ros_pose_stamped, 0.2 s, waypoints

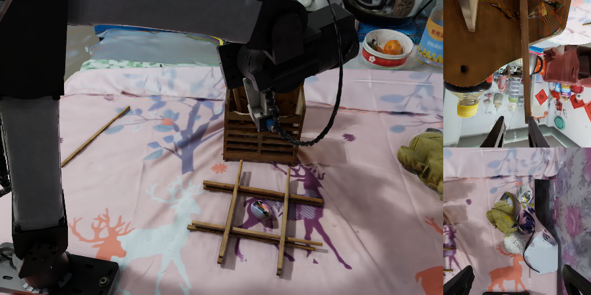R 278 -354 297, 43 0 -90, 1 -100 0, 93. L 327 83 226, 82 41 -39, -49 86 -13, 27. Camera -238 1 554, 71 14 -69, 19 -98 0
right_pose: {position: {x: 0.2779, y: -0.3538, z: 0.2973}, orientation: {x: 0.975, y: 0.006, z: 0.222, w: 0.000}}
right_gripper: {position: 0.0931}
left_pose: {position: {x: 0.3269, y: 0.0827, z: 0.2256}, orientation: {x: -0.248, y: 0.795, z: 0.090, w: 0.546}}
left_gripper: {position: 0.0268}

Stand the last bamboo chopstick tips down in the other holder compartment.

right_pose: {position: {x: 0.2779, y: -0.3536, z: 0.2974}, orientation: {x: 0.975, y: 0.006, z: 0.222, w: 0.000}}
right_gripper: {position: 0.0932}
left_pose: {position: {x: 0.3266, y: 0.0832, z: 0.2254}, orientation: {x: -0.246, y: 0.798, z: 0.092, w: 0.542}}
left_gripper: {position: 0.0282}
